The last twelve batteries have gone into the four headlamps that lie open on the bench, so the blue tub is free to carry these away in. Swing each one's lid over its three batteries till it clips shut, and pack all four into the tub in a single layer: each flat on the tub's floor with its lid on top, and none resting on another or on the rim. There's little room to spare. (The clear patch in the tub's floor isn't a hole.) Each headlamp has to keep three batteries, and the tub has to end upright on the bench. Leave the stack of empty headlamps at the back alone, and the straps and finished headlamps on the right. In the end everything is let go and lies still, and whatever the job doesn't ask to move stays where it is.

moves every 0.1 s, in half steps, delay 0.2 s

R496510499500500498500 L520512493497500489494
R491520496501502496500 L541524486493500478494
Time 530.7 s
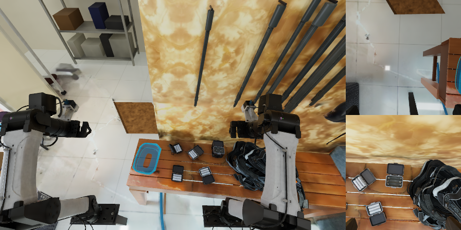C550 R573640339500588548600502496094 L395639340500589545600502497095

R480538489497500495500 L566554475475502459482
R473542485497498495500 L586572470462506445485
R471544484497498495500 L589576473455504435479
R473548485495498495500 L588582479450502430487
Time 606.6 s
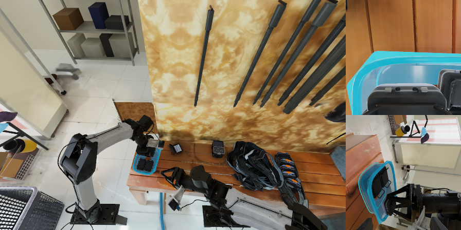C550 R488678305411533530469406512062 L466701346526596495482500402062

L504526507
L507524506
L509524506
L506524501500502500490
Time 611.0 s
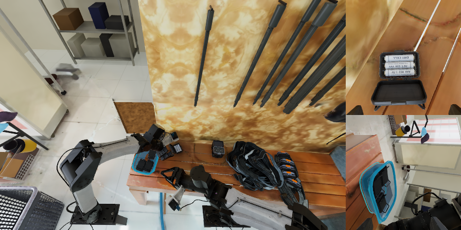C550 R488678305411534530469406512062 L496698349557579523536501407087

L516474518507494487500
L515474516507494489500
L515476516507496489500
L511480513506496491500
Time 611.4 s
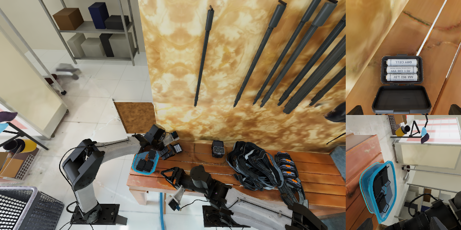C550 R488678305411534530469406512062 L497699349558578524538500408087

L508482510505498495500
L505488505
L501490502
L501492502
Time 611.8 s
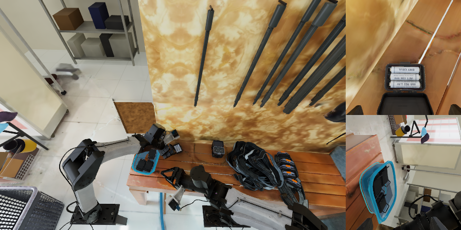C550 R488678305411534530469406512062 L498697351561575526540500408087

L502492500
L502492500
L502492500
L502492500
L501492502
L501492502
L502492500
L502492500
L500494500
L500494500
L500494500
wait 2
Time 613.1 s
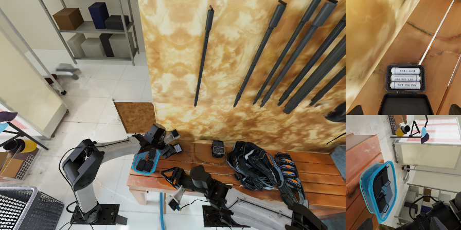C550 R488678305411534530469406512062 L498696351561575527540501408087

hold
L498504500
hold
R504498524501526502500 L512508509503502497500
R507496547505550505500 L525514517508506494500
R496508516502560509500 L532536518505506495500
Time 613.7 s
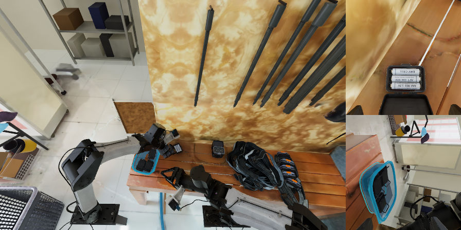C550 R488678305411534530469406512062 L498696352561575527540501408087

R488514481499564514500 L535564517502506499500
R488540435498550510500 L531582508497506503500
R498566425499544506500 L524584502495504503500
R513558458501540502500 L520566503
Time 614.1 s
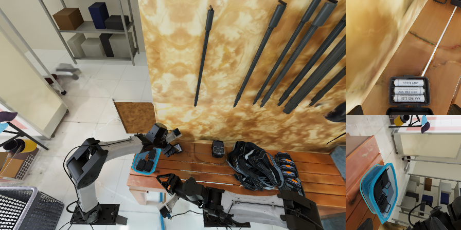C550 R482681298415534541470406516062 L502698354563573529539503408087

R518536486502534507500 L519554507498502500500
R520502519503532513500 L517550506
R516492525501524513500 L515550506
R515492520502516509500 L510544501
